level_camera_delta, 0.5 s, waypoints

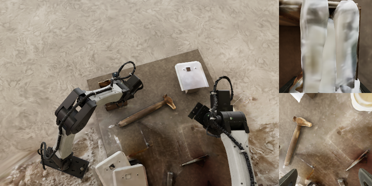R 288 836 255, -4 95 30, 80 21 -56, 92. L -64 1044 450, -15 91 39, 94 2 33, 78. Camera 1064, 4 91 40, 100 -4 0

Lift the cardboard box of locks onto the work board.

R501500499500500500501 L496447475500501499501
